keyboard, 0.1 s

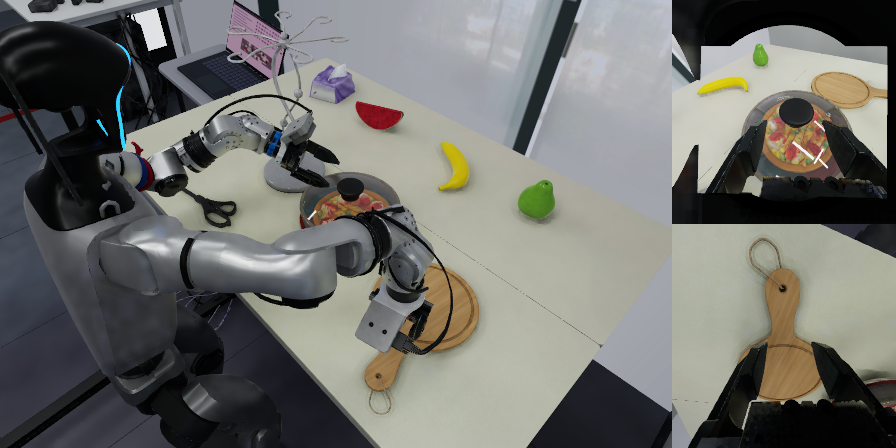R 92 601 376, -3 100 0, -84 -2 54, 50. L -12 535 688, 89 39 -22, -26 5 -97, 65. Camera 666, 0 70 71, 100 0 0

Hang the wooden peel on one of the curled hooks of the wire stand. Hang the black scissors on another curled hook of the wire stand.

R> d1 s1 L> a10 f3 w2 i1 e1 j2 x22
